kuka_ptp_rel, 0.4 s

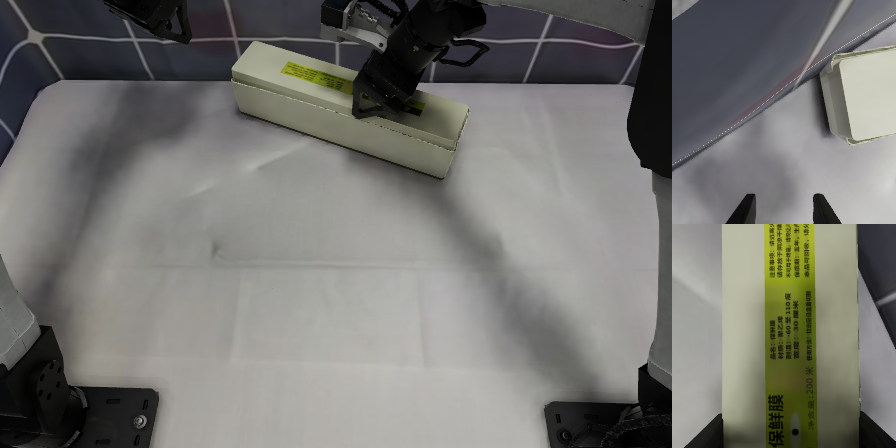R joints 29 125 104 -47 -18 -36, 423 -19 81, 17 44 -88, 93 -37 -1, 70. L joints -4 118 107 -59 12 28, 472 246 142, 31 -22 -92, -56 -83 1, 33. Camera -72 10 549, 52 2 -86, 3 -100 -1

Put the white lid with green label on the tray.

R: PTP_REL {A1 0.03, A2 -0.02, A3 -0.14, A4 0.07, A5 0.00, A6 -0.03}
R: GRIP(88.4)
L: GRIP(33.7)
